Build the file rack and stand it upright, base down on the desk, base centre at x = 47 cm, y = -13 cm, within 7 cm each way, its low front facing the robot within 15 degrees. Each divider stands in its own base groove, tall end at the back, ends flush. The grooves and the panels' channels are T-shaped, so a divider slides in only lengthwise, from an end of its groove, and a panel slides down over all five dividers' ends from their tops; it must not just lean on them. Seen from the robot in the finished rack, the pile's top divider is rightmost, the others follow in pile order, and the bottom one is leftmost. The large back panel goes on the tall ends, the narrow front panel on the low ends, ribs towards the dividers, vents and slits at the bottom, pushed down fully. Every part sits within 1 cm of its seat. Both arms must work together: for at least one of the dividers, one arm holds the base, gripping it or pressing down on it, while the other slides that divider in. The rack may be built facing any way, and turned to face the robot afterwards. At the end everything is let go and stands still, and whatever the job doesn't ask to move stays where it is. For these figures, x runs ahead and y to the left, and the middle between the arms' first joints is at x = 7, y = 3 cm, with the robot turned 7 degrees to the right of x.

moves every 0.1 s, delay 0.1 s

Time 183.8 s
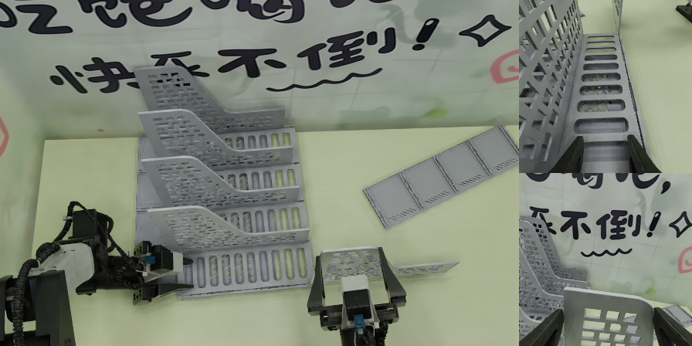C568 R531699298490499599598482510083 L469758301590543507507501400040

L495515495498501508500
L495515495498501508500
L495515495498501508500
L495515495498501508500
L494515495498501508500
L495515495498501508500
L495515494498502508500
R499501500 L495515494498502508500
R499502499 L495515495498501508500
R500503499 L495515494498502508500
R500504499 L495515494498502508500
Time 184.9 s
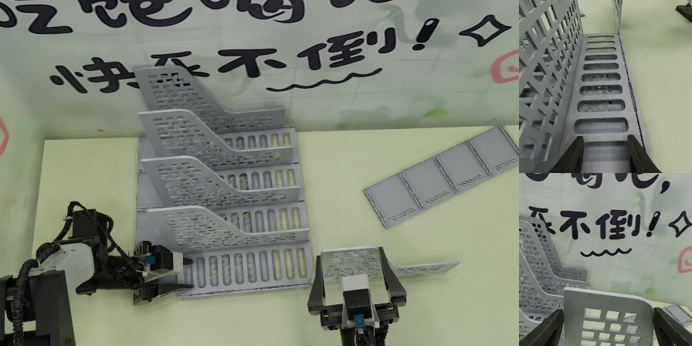C568 R531699298490499599598482510083 L469758301590543507507501400040

R500502499 L495515495498502508500
L495515494498502508500
L495515494498502508500
L495515494498502508500
L495515494498502508500
L495515494498502508500
L495515495498502508500
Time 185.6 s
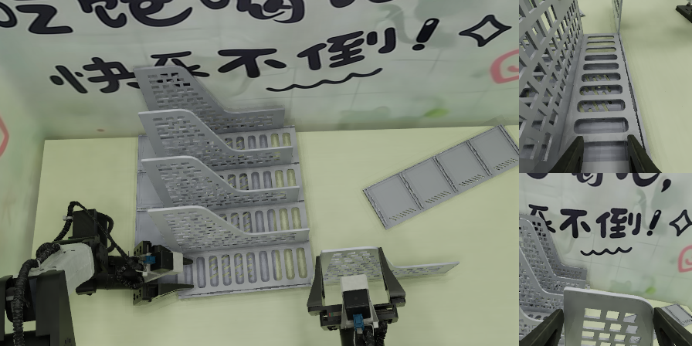C568 R531700298490499599598481510083 L469758301590543507507501400040

L495515495498502508500
L495515495498501508500
L495515495498501508500
R497501499500499501490 L495515494498501508500
R493501499 L495515495498501508500
R489501499 L495515495498501508500
R488500499 L495515495498502508500
R490501500499501501490 L495515495498502508500
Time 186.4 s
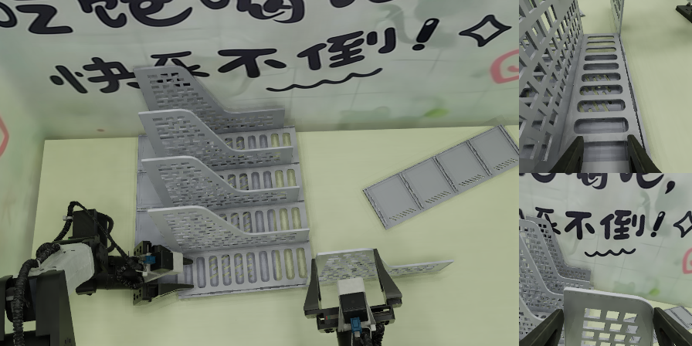C568 R528700297487499599598482513083 L469758301590543507507501400040

R492501500 L495515495498501508500
R494500501 L495515495498501508500
R493500501 L495515495498501508500
R493500501 L495515495498501508500
R492500500 L495515495498501508500
